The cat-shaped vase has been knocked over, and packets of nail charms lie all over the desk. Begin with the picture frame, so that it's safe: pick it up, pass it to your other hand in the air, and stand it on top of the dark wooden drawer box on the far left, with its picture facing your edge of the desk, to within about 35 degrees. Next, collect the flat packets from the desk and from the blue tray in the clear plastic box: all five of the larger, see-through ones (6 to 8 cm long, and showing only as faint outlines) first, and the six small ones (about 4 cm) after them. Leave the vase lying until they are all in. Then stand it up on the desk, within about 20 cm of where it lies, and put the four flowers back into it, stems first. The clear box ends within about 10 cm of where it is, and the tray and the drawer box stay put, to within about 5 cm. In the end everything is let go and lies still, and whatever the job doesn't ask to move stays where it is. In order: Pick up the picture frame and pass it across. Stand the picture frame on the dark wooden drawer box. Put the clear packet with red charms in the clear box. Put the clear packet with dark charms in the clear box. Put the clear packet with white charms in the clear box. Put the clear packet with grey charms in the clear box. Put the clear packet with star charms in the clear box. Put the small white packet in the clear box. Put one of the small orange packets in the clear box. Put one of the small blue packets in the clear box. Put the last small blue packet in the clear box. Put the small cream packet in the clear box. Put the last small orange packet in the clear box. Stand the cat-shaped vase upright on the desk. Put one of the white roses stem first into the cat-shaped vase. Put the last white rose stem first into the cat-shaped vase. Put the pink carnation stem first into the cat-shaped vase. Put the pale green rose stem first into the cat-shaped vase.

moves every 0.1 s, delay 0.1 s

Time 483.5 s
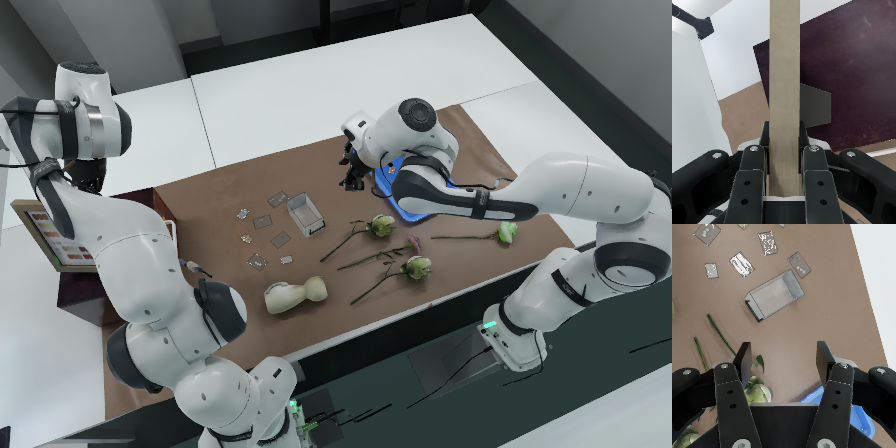C559 R501690404462587531498466594055e636644338 L349679366463587467497534594021e434652290

L476500502499492499490
L489498503499496500490
L495496501498498501490
L496497499497499501490
L494499498497499501490
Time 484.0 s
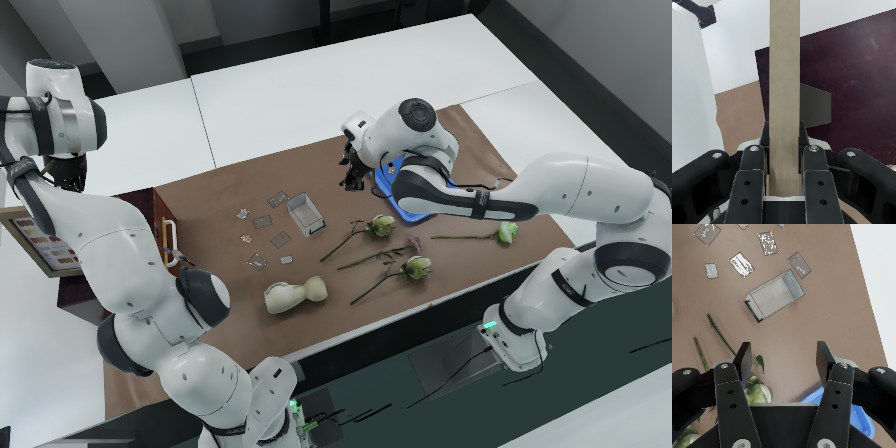C559 R501690404462587531498466594055e636644338 L342679366468588466488532594021e425657297

L493502499497499501490
L493504501
L495504502
L497502502
hold
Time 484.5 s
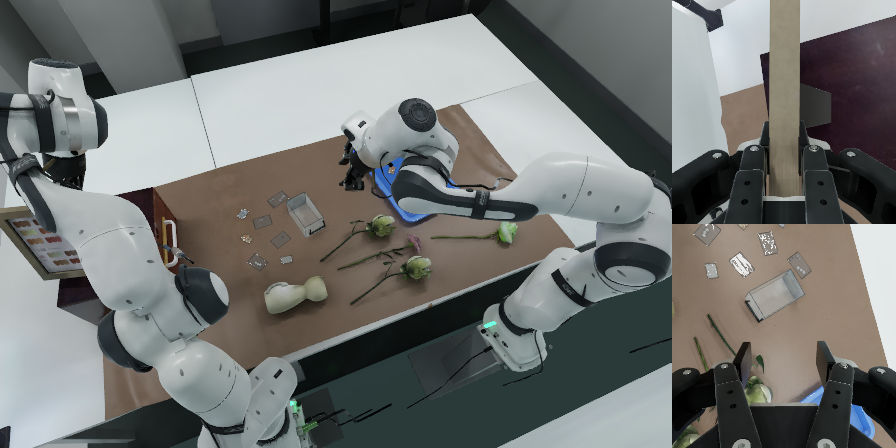C559 R501690404462587531498466594055e636644338 L341680366467587463487535593021e424658299

L501497499
L502497498
L502498498
L501499498
L501499497
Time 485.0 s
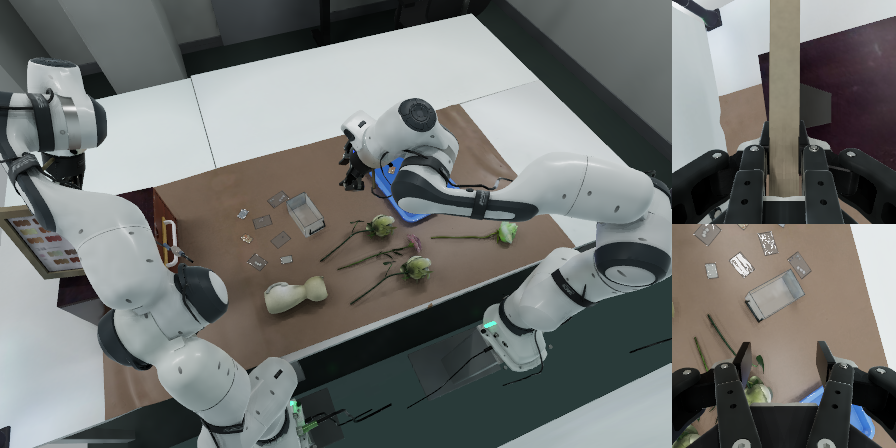C559 R501690404462587531498466594055e636644338 L341680366468587463487535593021e424659299

L501499497
L501499497
L501499497
L501499497
R508510508499498498500 L501509497
R515519516498495497500 L501518498
R529536529496491494505 L501523498
R539547538495488492505 L501525499
R545555544495487491515 L501523499
R547558545495486491510 L503521500503499499490
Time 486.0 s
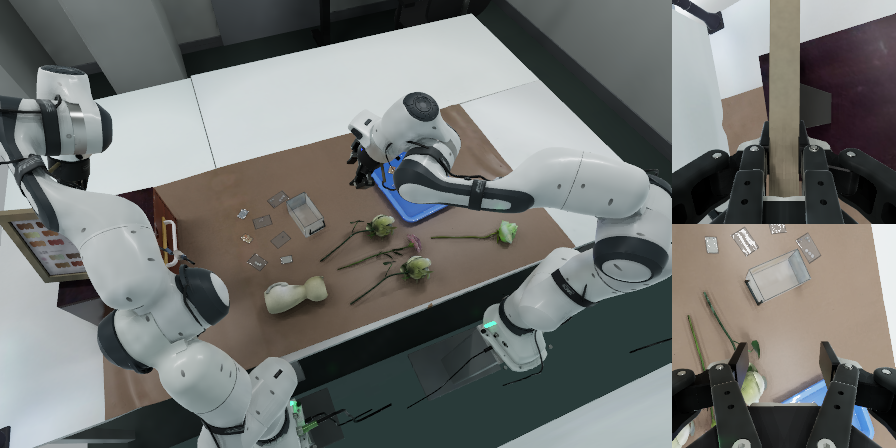C559 R509701413466591524487470595061e637644340 L340684366466586461488538592021e425658298

R546560545495485490517 L504515500504499499490
R544561545495485490508 L504510501504499499490
R541562546495485490513 L504507501504498499490
R538564547494485489506 L504505502504498499490
R537565548495485489508 L504505503504498499534
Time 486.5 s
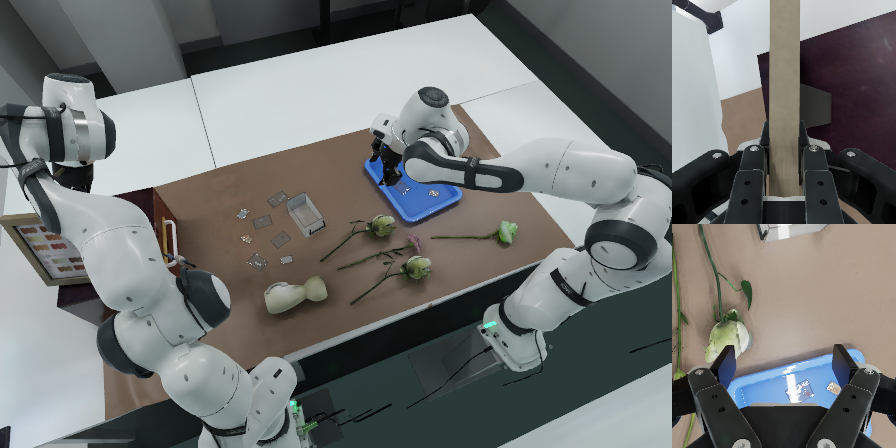C559 R530722430474596513467479592082e636645345 L340687365466585460488538592021e426656296

R536566549495485489500 L503506503504499499534
R536567549495485488500 L502505502503499499534
R536567549496485488500 L503505502502499499524
R536566550496485488500 L506495504505499499513
R535565553497485488500 L508483508508500500500
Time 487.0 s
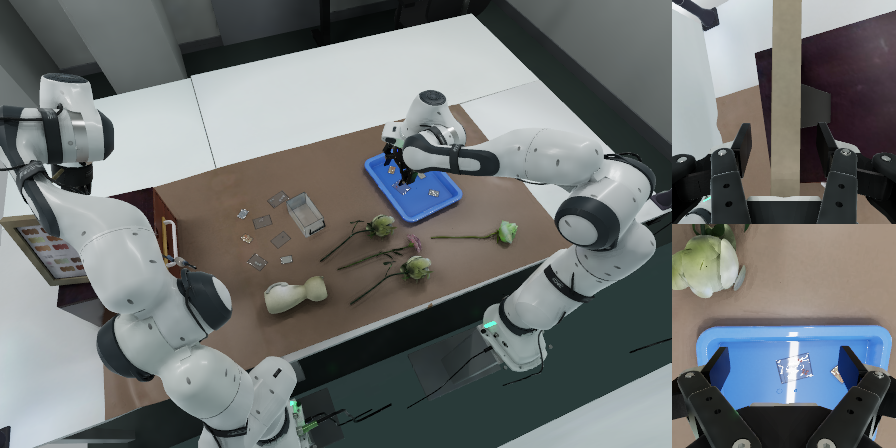C559 R547746447486599504449489585087e629647356 L341687365467587463487535593054e427655295

R534566554498485488500 L513466507513500498500
R533567554498485488500 L517452504516500496500
R523568544499488489500 L529453488521499484500
R514568534500491491500 L538460472524500473500
R504559523501494493500 L534480465520501471500
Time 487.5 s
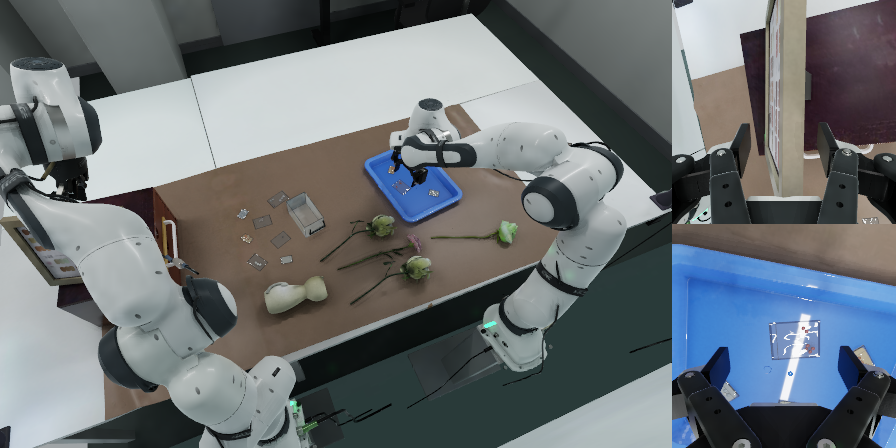C559 R561769461495600499436498577087e621653369 L349675366475595481487516598055e431653290

R499549516501496495500 L526495465516502474500
R497535512501496496500 L516506479509503484500
R497526510501496496500 L510512491503504491500
R496516509500497497500 L507510499499505496500
R496510508500497497500 L504507503499505498500
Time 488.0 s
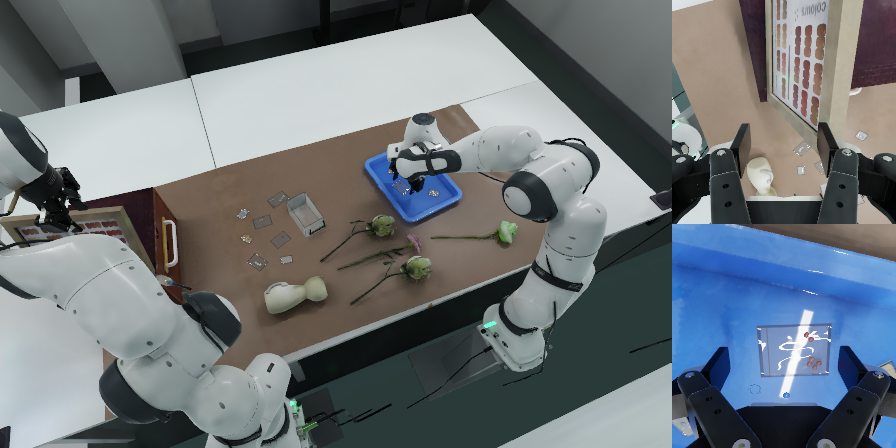C559 R562784464498600499435499576087e615658376 L357671356499600500486500599055e436649281

R496507509500497497500 L502504504499505499500
R496506509501497497500 L501502504500505499500
R496506509501497497500 L501501503500504500500
R496506509500497497500 L500500503
R497507508500498498500 L499500502
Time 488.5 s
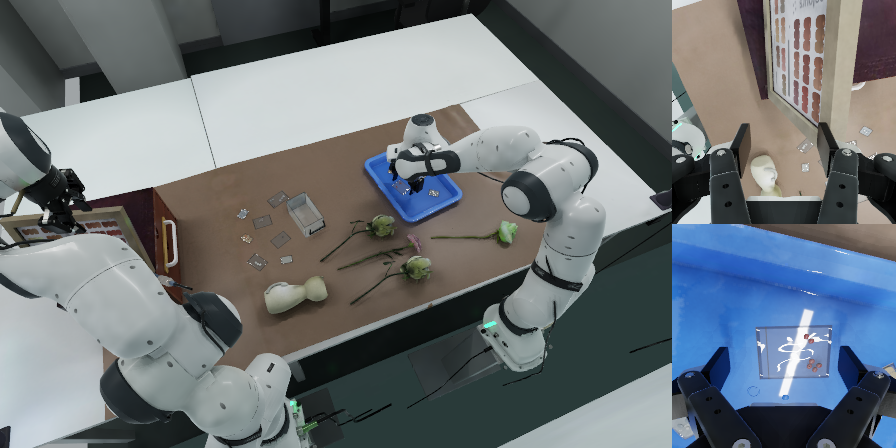C559 R562785464499600500434499575087e615658377 L358673356500600500490500599055e436649281

R498506507
R500505504 L498500501
R501502501 L498500500
R501499499 L498500500
R501496497 L498500500
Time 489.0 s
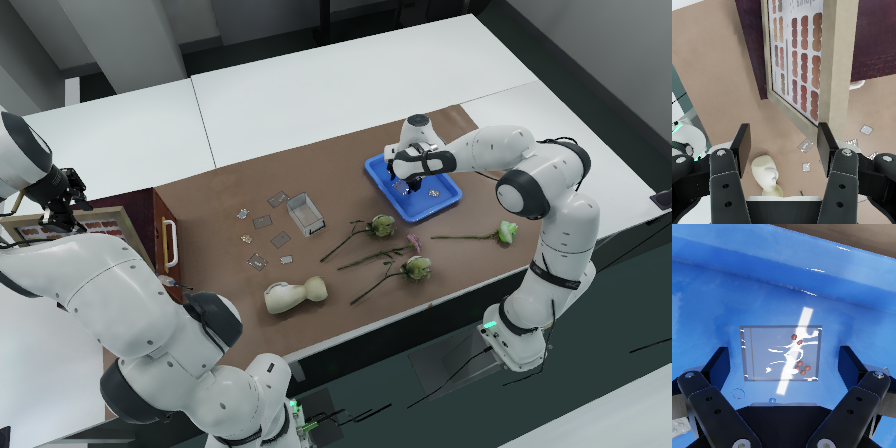C559 R561788467500600500432500574087e614660380 L358672356500600500491500600055e436649281

R501496497
R501497497
R501497497
R501497497
R501497497
R501497497
R501497497
R501497497
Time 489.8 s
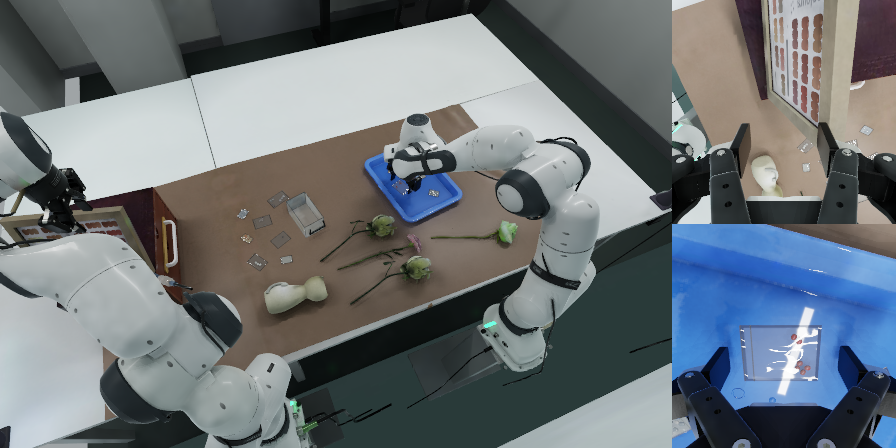C559 R561787466500600499433501574087e614660380 L358673356500600500491500600055e436649281

R501498497
R501499497
R502500497
R502501497
R502501498
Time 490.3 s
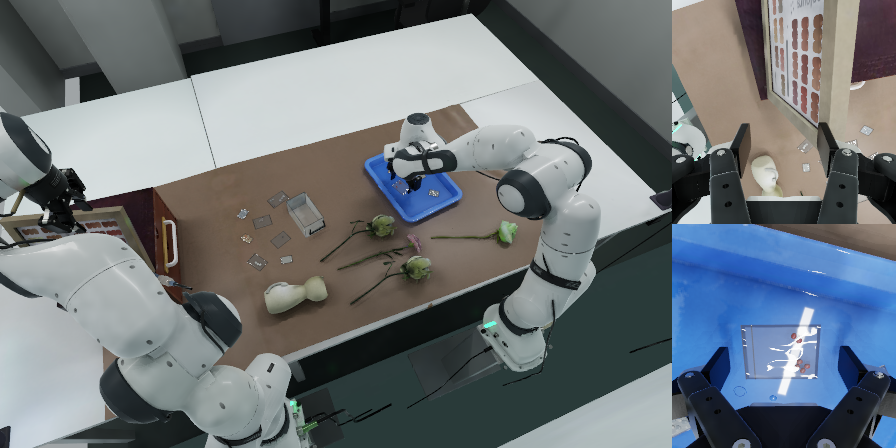C559 R561786466500600499433501574087e614660379 L358673356500600500491500600055e436649281

hold
hold
hold
hold
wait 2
R499501501501500500460
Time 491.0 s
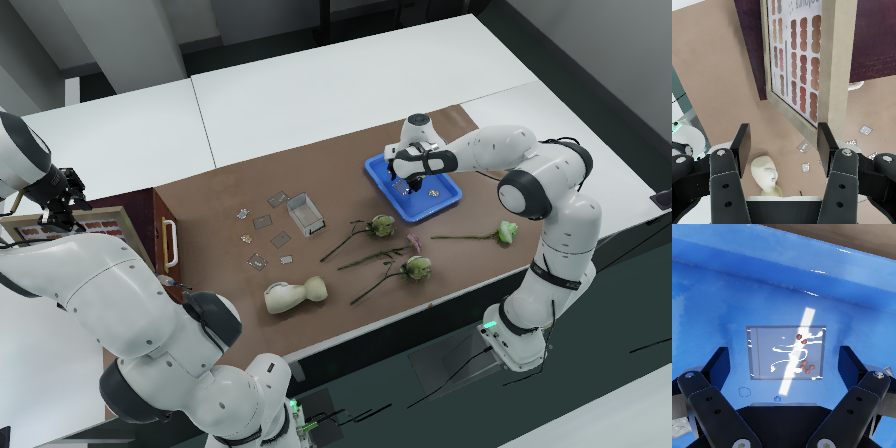C559 R561786465500600499433501574087e614660379 L358672357500600500491500600055e436649281

R499501501501500500460
R499501501501500500461
R499501500500500500479
R499501500500500500486
R500501500500500500486
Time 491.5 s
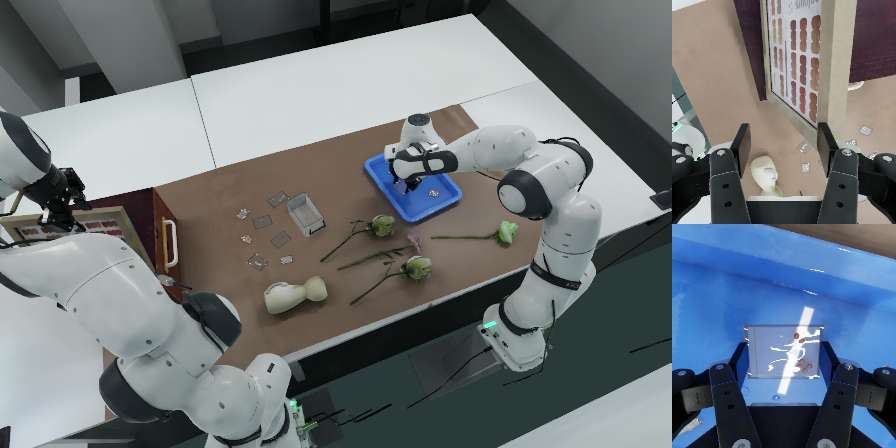C559 R561786466500600500433500574058e614660379 L358672357500600500491500600055e436649281

R500503499499500499491
R500504499
R500504499
R500504499
R500504499
R500504499
R500504499
R500504499
R500504499
R500490499
R500476500
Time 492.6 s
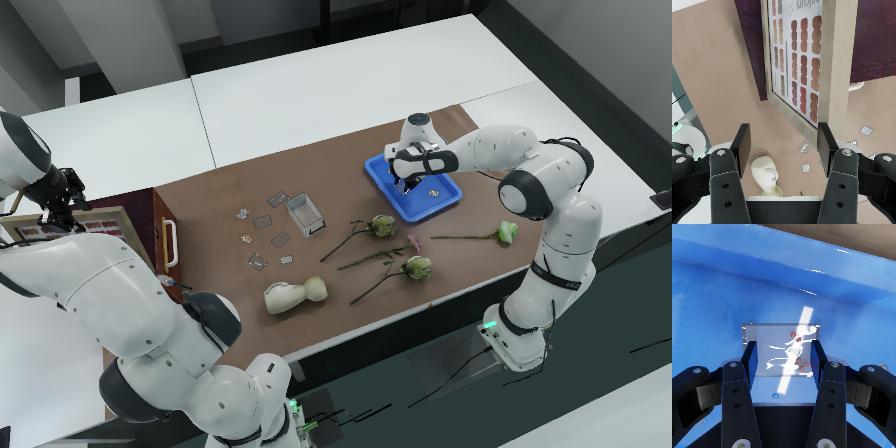C559 R561786466500600500433500574046e614659378 L358673356500600500491500600055e436649281

R494456498
R487437498
R467429493502501502500
R450429486502502503500
R433445478502503503500
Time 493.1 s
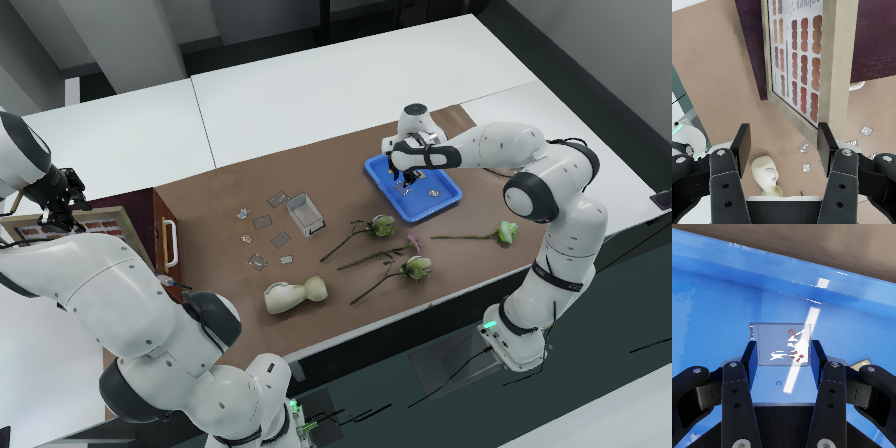C559 R557774463502600497433504574046e615657375 L358673356500600500491500600055e436649281

R423462475502503502500
R417475474502503502500
R415483476501503502500
R413488480501503502500
R412491483501504502500
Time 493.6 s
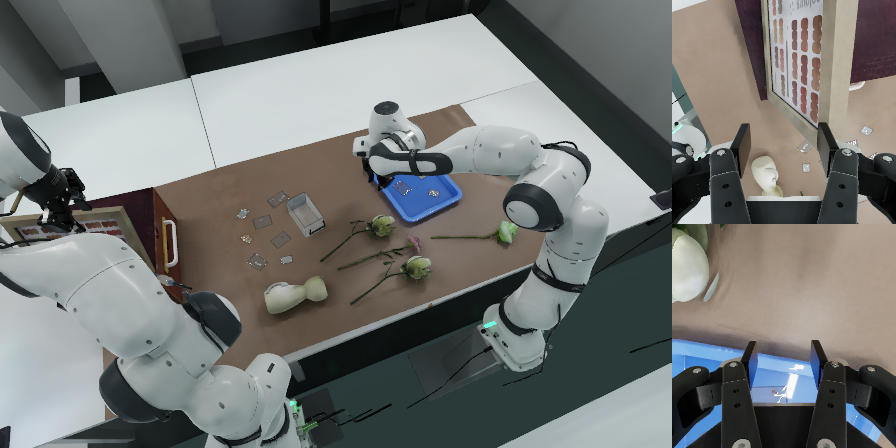C559 R530762449501600498437502577046e610657371 L358672356500600500491500600055e436649281

R411494484501504502500
R410495484500504502500
R409496483500503503500
R407496483500503503500
R408496483500503503500
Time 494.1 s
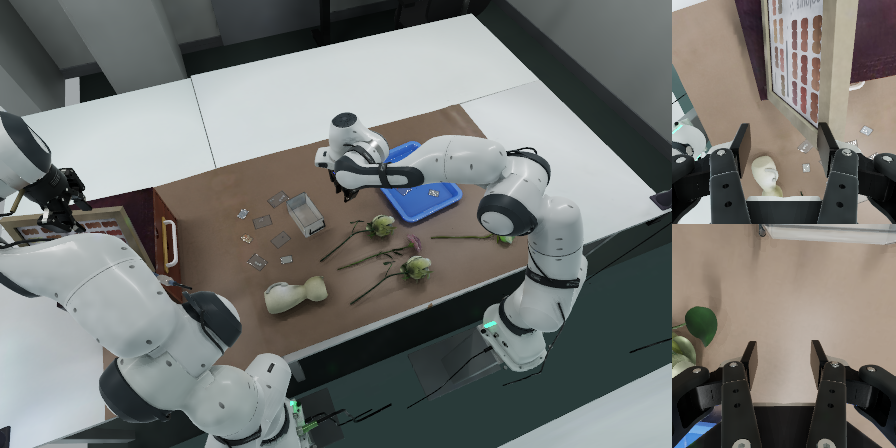C559 R500763436501600498441502581046e597667373 L358672356500600500491500600055e436649281

R408497483500503503500
R420496488501503503500
R432496493501502503500
R453495500501501503500
R470492506500500504500
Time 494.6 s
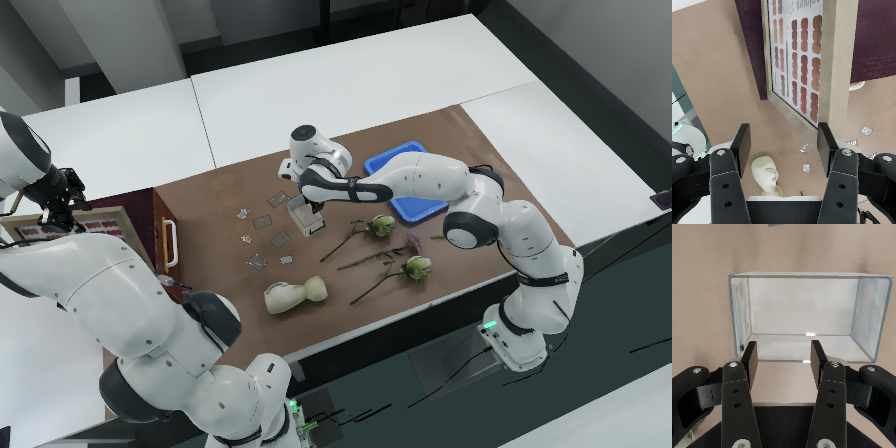C559 R475765426501600498444503583046e581683374 L358672356500600500491500600055e436649281

R482489509500500504500
R488487508500500504500
R491486506500500504500
R491486505500499503500
R493489503
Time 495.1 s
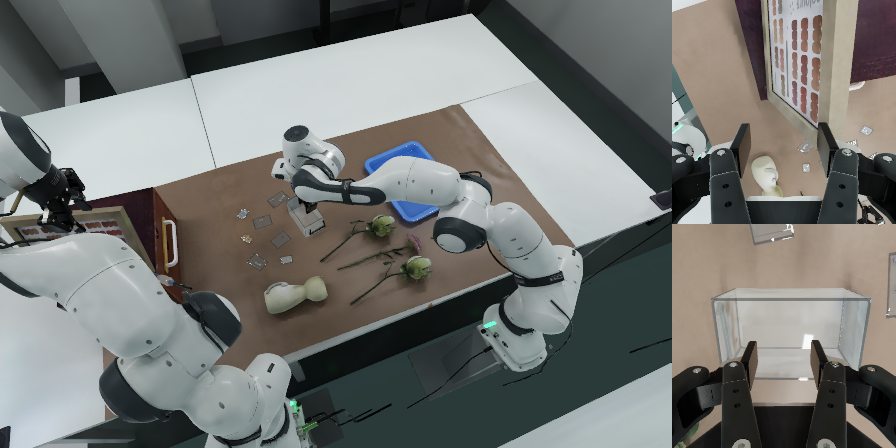C559 R470765427500600498445502583046e578690375 L358672356500600500491500600055e436649281

R494494501
R495499500
R497503499
R499503499
hold
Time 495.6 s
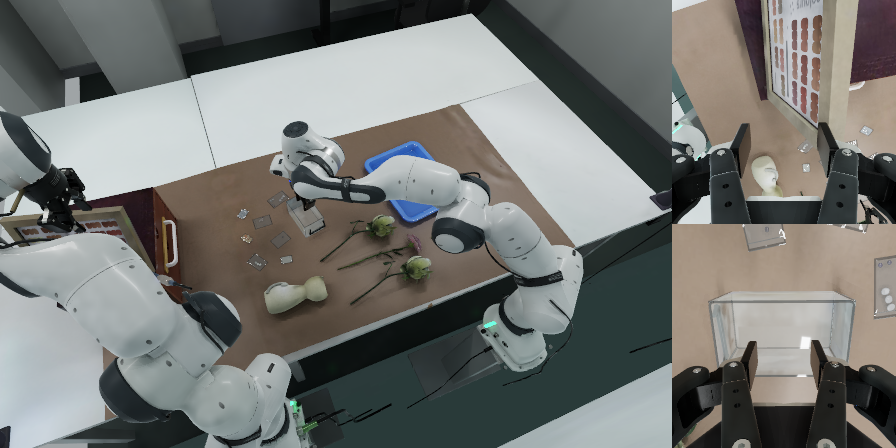C559 R469763428498600498445501583046e577692375 L358672356500600500491500600055e436649281

hold
R500498499
R501498499
R501498499
hold
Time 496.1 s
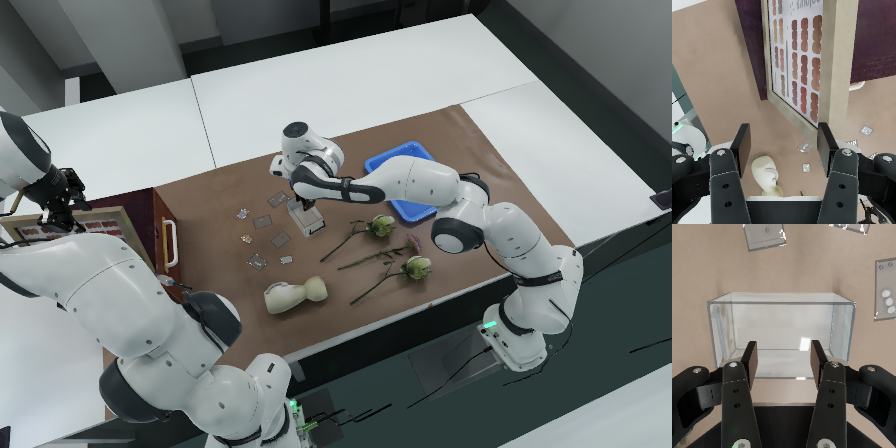C559 R468763428498600498444501583046e577692376 L358672356500600500491500600055e436649281

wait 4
R514499504
R527499509
R550499518500498500508
R570499523500497500508
R586499524500497499522
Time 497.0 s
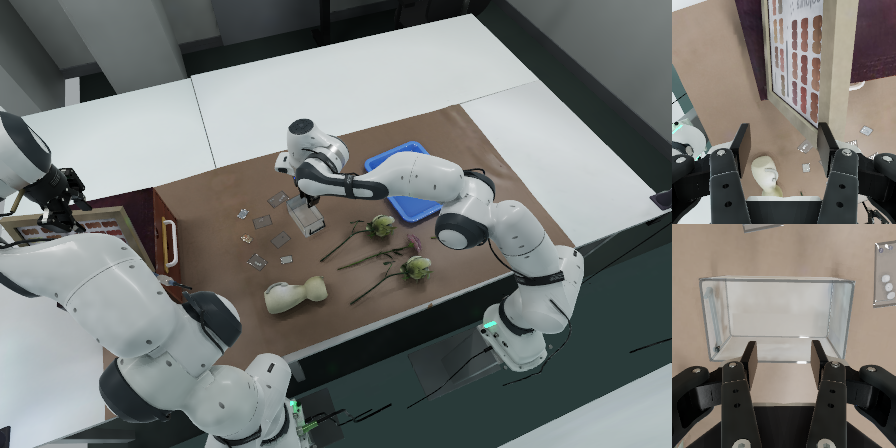C559 R474763433498600498443500582050e581687377 L358672356500600500491500600055e436649281

R595498521500497499515
R597500518500497499523
R597502516500497500511
R595505516500497500516
R593507517500497501507
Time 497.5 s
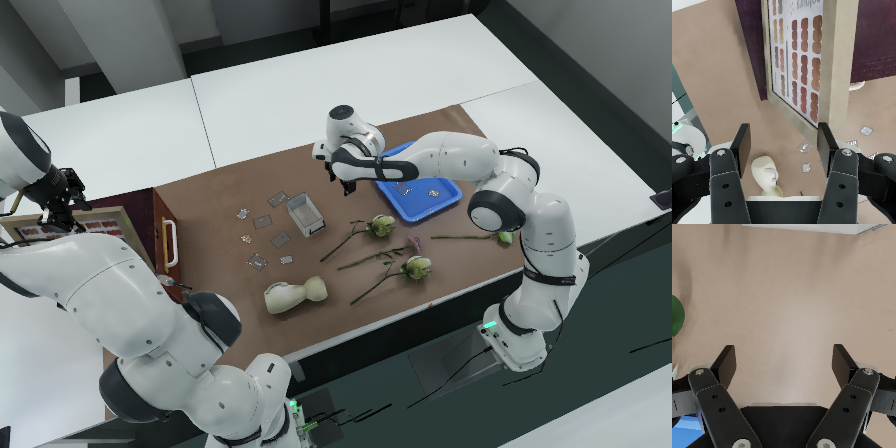C559 R504763447500600499438501579079e597669377 L358672356500600500491500600055e436649281

R592509519500498501508
R590510520500498501500
R589512521500498501500
R587512521500498502500
R583515520501498502500
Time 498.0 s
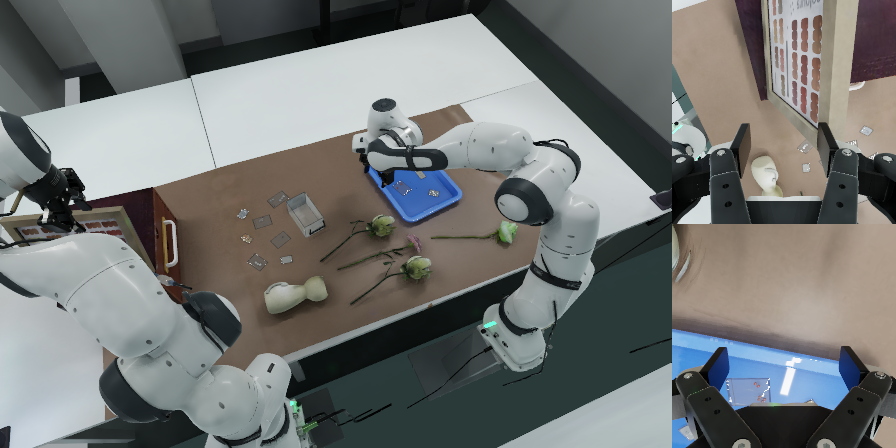C559 R536766459502600499434502575088e611660376 L358672356500600500491500600055e436649281

R580517520501498502500
R559531511
R539543504
R518544497
R506542495
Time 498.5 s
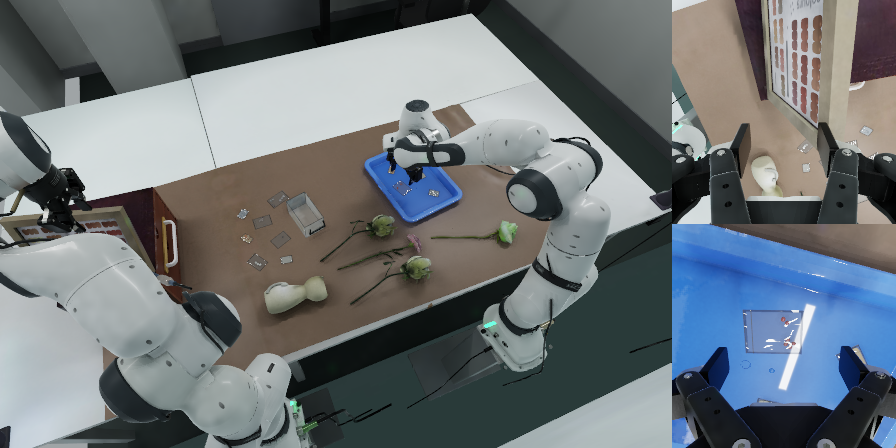C559 R560776467502600499432502573088e617657377 L358672356500600500491500600055e436649281

R501534498
R499527500
R499518502
R499511501
R499507501
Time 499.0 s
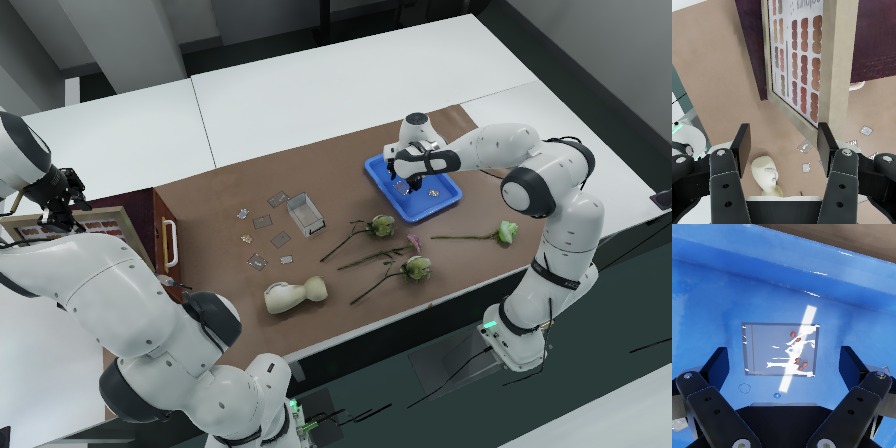C559 R561786465502600499432502573088e616660380 L358672356500600500491500600055e436649281

R499505501
R499504501
R500504501
R500505501
R502504500
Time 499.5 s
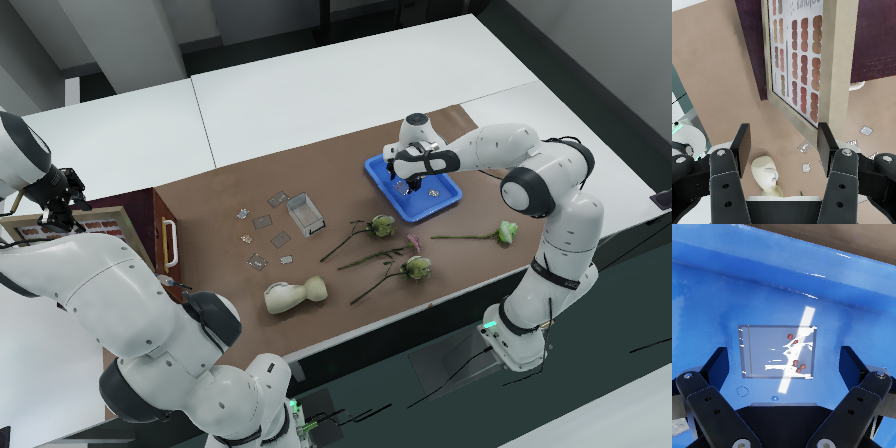C559 R561786466501600500432501574088e616660380 L358672356500600500491500600055e436649281

R502503501
R502502501
hold
hold
hold
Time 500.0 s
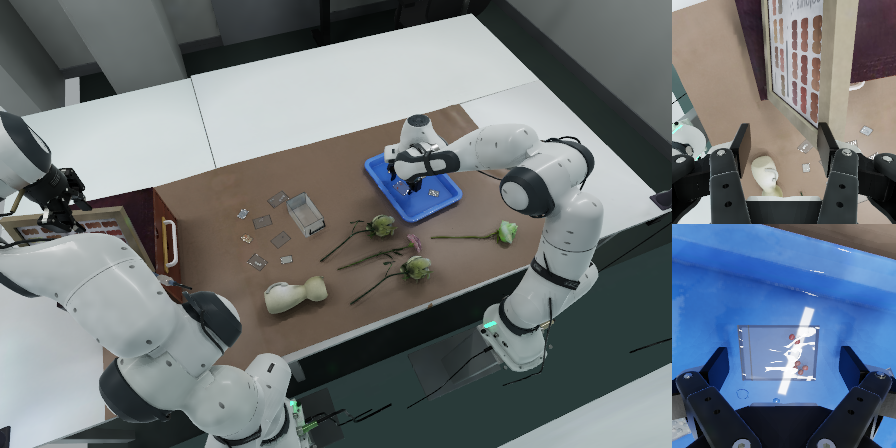C559 R561787466500600500433501574088e616660380 L358672356500600500491500600055e436649281

hold
hold
R499499500500500500460
R499499500500500500460
R499499500500500500460
R500499500500500500478
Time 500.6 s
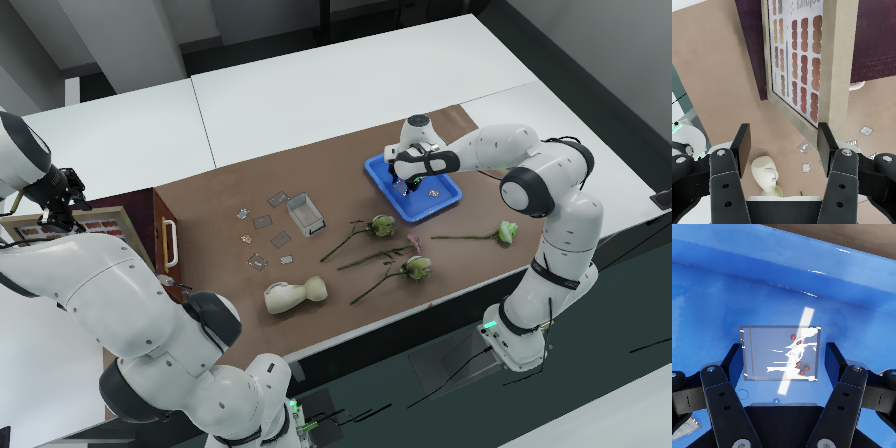C559 R561787466500600500433501574065e616660380 L358672356500600500491500600055e436649281

R500499500500500500486
R500500500500500500486
R500500500500500500486
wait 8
R500486500
R500472500
R494452498
R490435494
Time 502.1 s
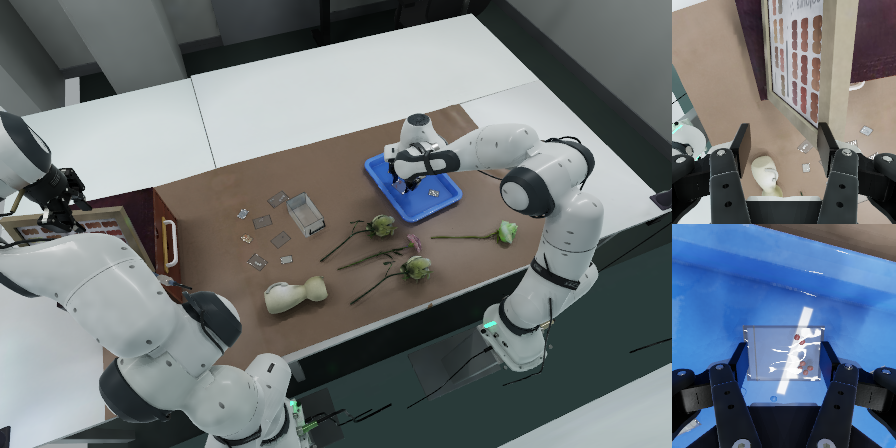C559 R561785466500600500433500574060e616659379 L358672356500600500491500600055e436649281

R472431486499501500490
R457435478499503500490
R439453470499505499490
R427470466499506499490
R422483465499507499490
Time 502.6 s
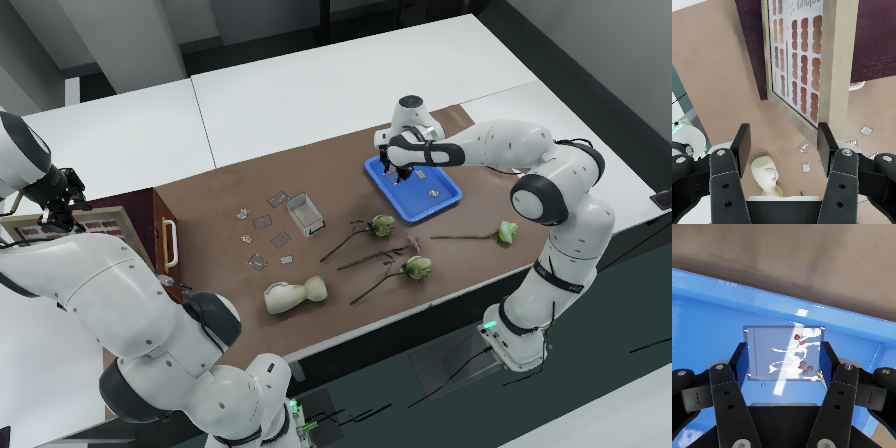C559 R546765461498600500432499574060e616656373 L358672356500600500491500600055e436649281

R421491469499507498490
R421496474499507498490
R421499478499507497490
R420501480500507497490
R420502481500507497490
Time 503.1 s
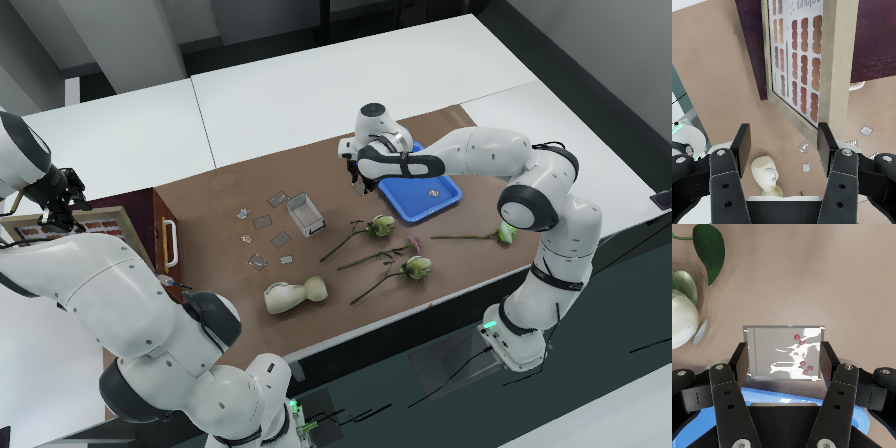C559 R516760444496600498436499577060e607660372 L358672356500600500491500600055e436649281

R419503482501507497490
R419504483502507496490
R420505485502507496490
R420506486502508497490
R433505492503507497490
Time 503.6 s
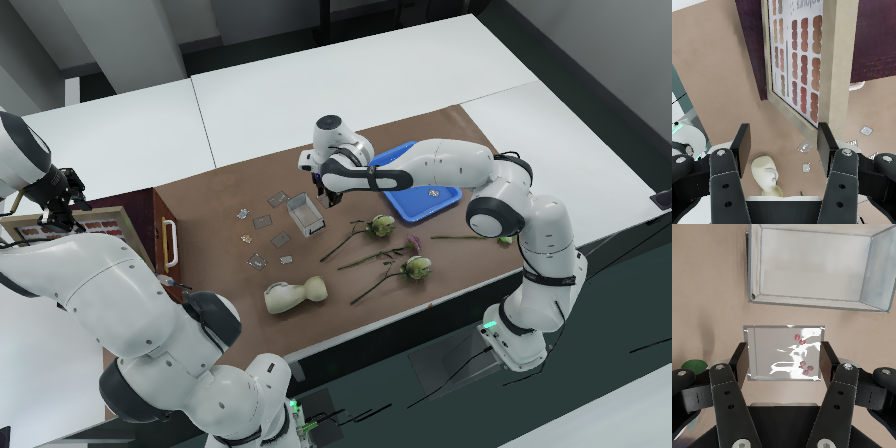C559 R486761430496600495439501579060e591673375 L358672356500600500491500600055e436649281

R445504498503507497490
R467502506503506497490
R484500513503506498490
R496498516504505498490
R502496516504505498490
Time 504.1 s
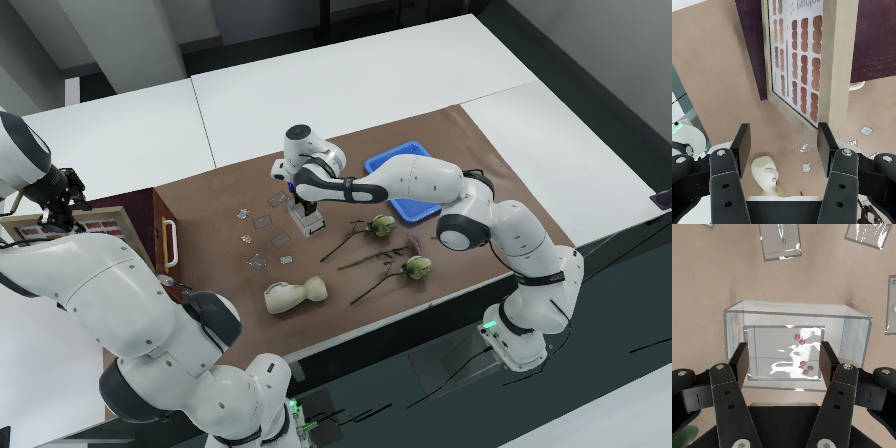C559 R468764424496600495441502580060e579689375 L358672356500600500491500600055e436649281

R505494513503505497490
R506494512503505497490
R504497510502504498490
R501500507501503499490
R500502503
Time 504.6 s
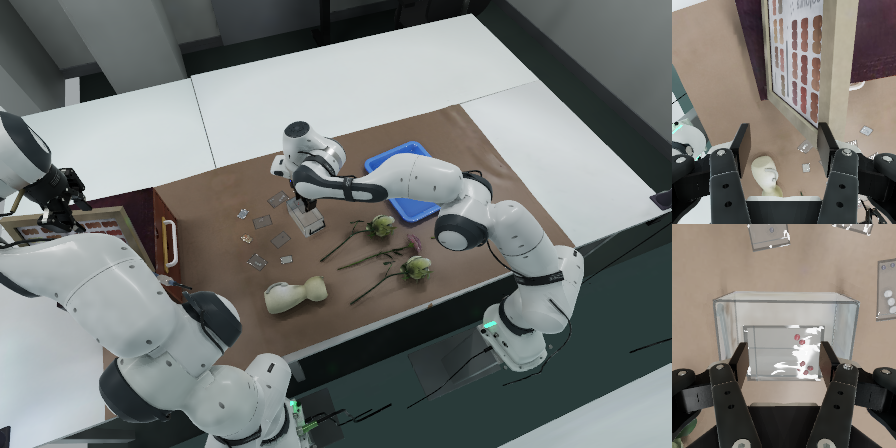C559 R469762428498600498444501583060e578690376 L358672356500600500491500600055e436649281

R499503500
R499502499
R499500498
R500498498
R501498499
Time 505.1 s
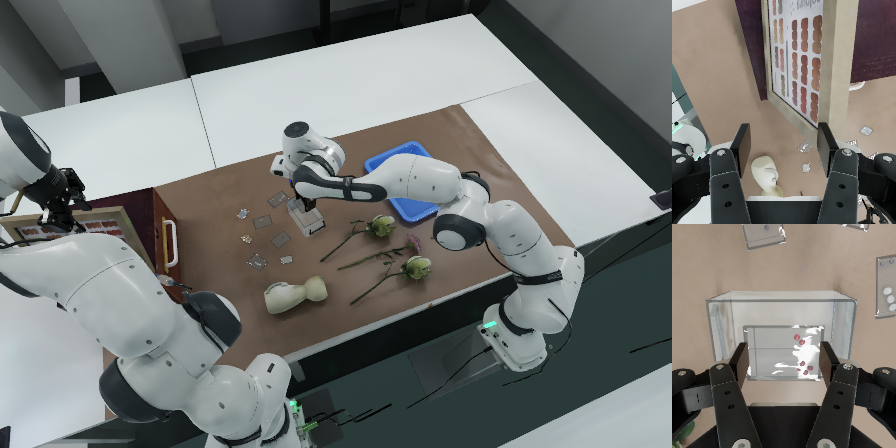C559 R469763428498600498445501583060e578692377 L358672356500600500491500600055e436649281

R501498499
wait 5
R501509499
R502520499
R502534499
R501546500
R500548501
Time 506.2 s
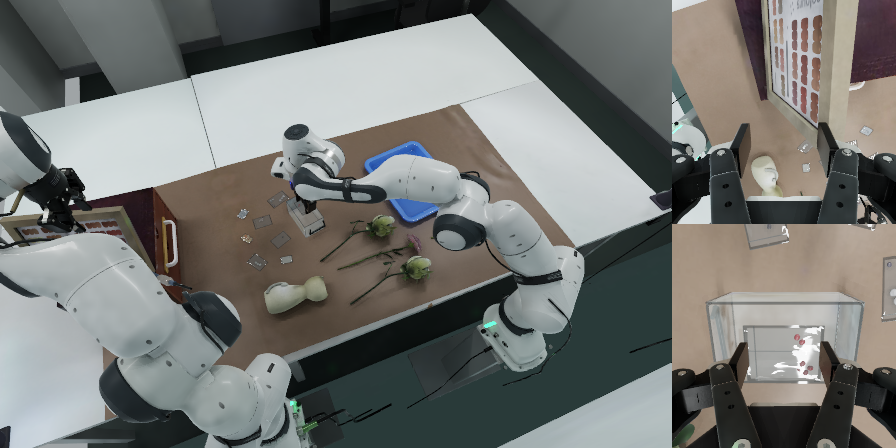C559 R469767427499600497445502583060e578692377 L358672356500600500491500600055e436649281

R500545502
R500531503
R501518504
R501508505
R501503505
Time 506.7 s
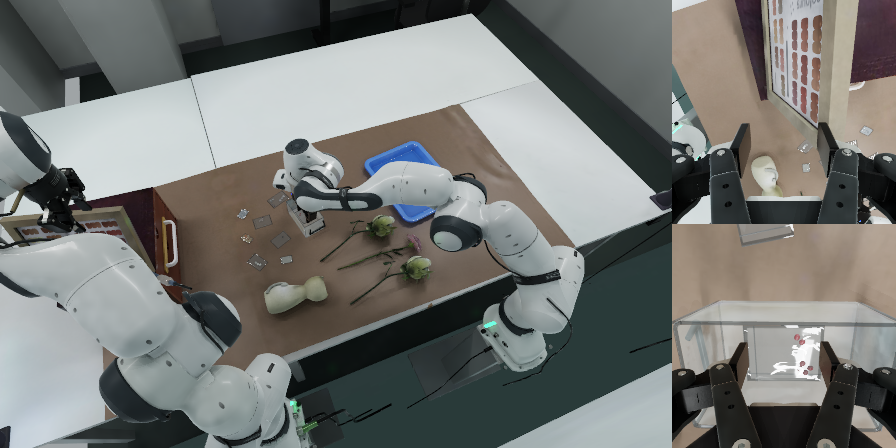C559 R469779427499600497444502583060e577695378 L358672356500600500491500600055e436649281

R501503504501500501514
R501503504501500501510
R501503503501500501510
R502503502
R502502501
